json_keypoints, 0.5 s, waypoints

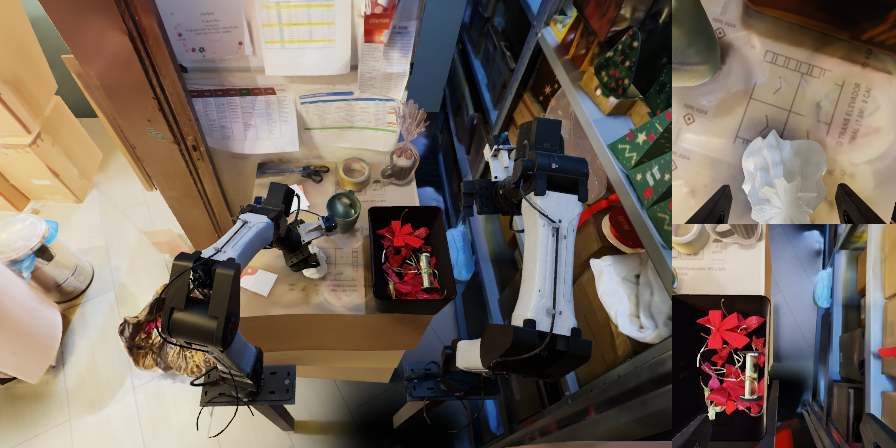R 277 -279 308, 46 -1 -89, 0 -100 1, 95. L 295 88 87, 16 -46 -87, -96 -29 -2, 69. Camera -172 39 921, 55 -1 -83, -2 -100 0
{"right": {"points": [221.4, -278.2, 414.7, 276.8, -221.9, 307.8, 276.9, -336.5, 308.8]}, "left": {"points": [275.7, 143.2, 192.3, 252.6, 75.4, 86.3, 337.7, 101.4, 88.5]}}

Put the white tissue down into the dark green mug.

{"right": {"points": [221.4, -278.2, 414.8, 276.7, -221.8, 307.8, 276.8, -336.4, 308.9]}, "left": {"points": [280.0, 142.2, 183.7, 255.1, 74.8, 77.9, 339.6, 100.6, 78.5]}}
